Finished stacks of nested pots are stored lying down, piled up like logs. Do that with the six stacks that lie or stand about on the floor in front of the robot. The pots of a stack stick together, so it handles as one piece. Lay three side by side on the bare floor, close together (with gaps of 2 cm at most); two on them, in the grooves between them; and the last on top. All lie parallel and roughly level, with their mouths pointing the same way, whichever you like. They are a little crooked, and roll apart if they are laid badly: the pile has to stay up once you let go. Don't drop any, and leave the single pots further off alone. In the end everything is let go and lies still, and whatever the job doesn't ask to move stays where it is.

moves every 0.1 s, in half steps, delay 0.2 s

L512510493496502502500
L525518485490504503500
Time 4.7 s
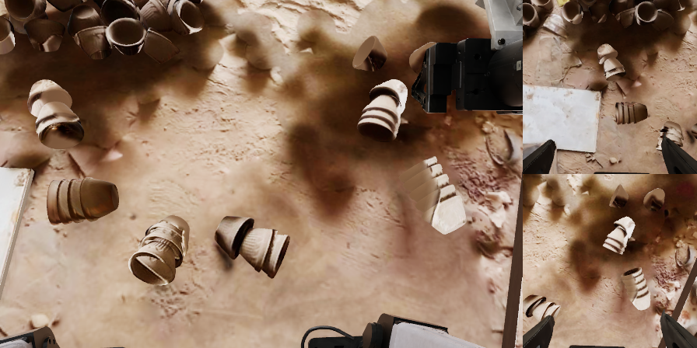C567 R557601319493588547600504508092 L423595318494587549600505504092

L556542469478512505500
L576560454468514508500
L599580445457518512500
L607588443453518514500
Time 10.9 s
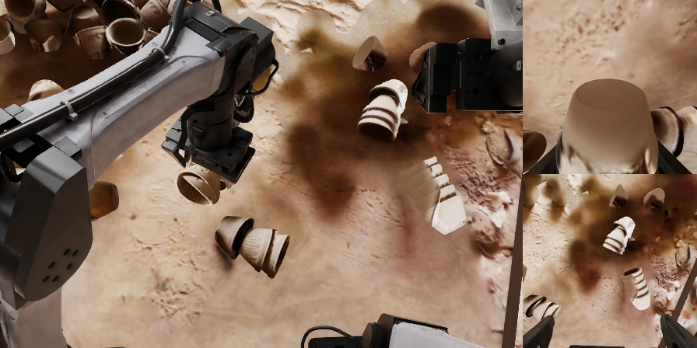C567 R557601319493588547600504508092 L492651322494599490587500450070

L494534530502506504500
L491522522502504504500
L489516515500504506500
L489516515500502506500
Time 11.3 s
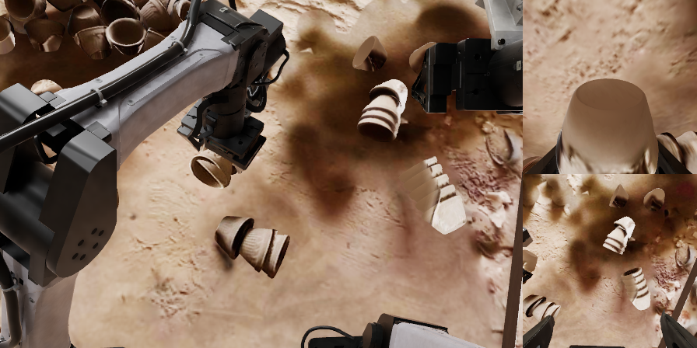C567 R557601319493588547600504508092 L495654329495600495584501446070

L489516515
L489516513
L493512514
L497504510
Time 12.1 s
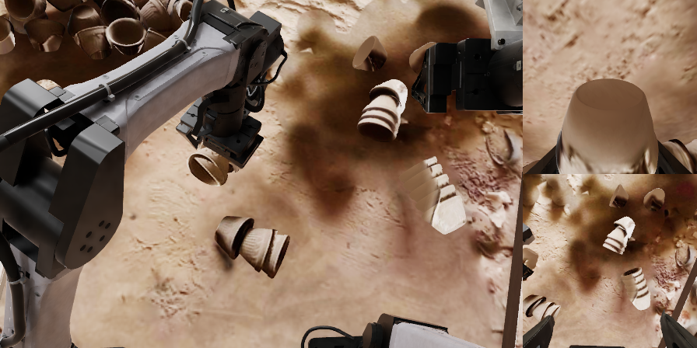C567 R557601319493588547600504508092 L494657330493600495583503445070

L496512498
L490526493
L490532493
L489532485
L494524492
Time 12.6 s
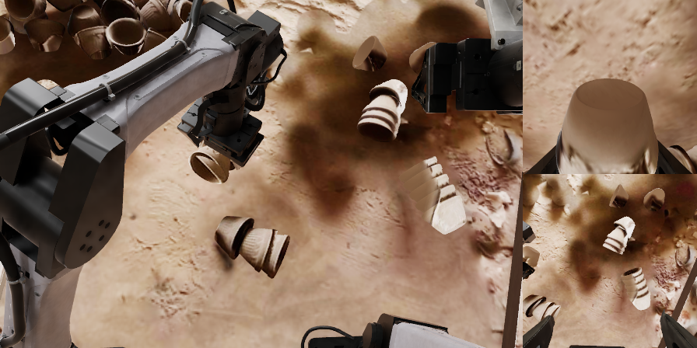C567 R557601319493588547600504508092 L494657332494600497583503445070

L495522490
L495522488
L495522488
L495520488
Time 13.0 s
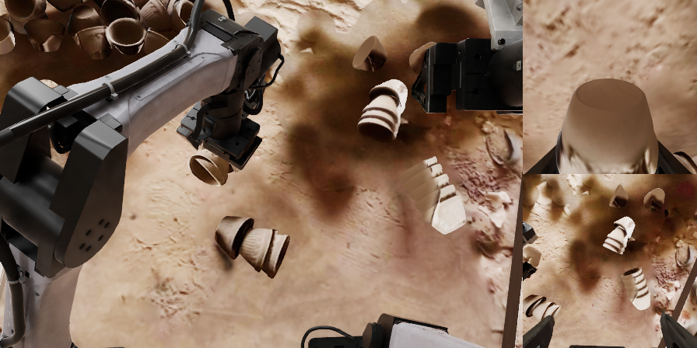C567 R557601319493588547600504508092 L494660332494600497583503445070

L495518488
L495518488496500504517
L495516488496500504517
L495514490496500502509
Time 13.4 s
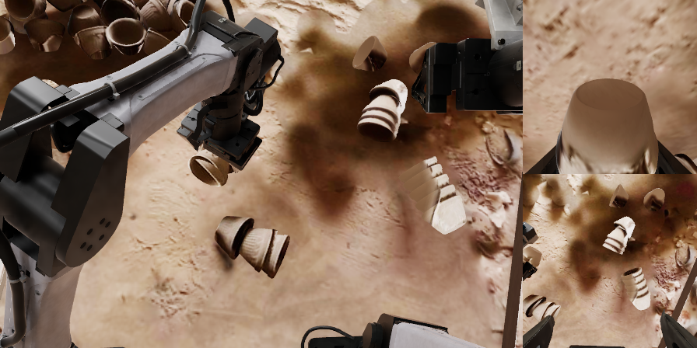C567 R557601319493588547600504508092 L494661332494600497583503445074

L496510492
L498506496
L500504498
L502496500
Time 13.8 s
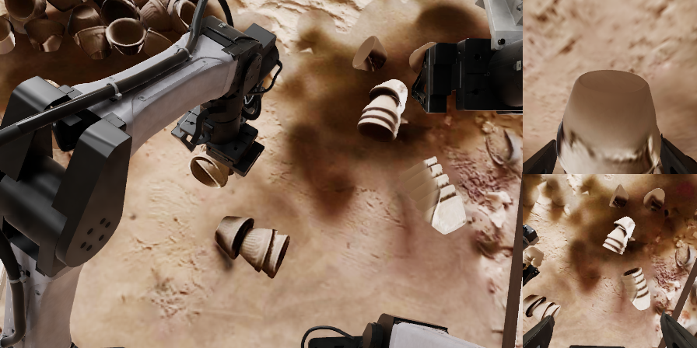C567 R557601319493588547600504508092 L493663331493600496583504445086

L504488502
L504476504
L508464508
L511440513
L511422515
L520404493506472496500
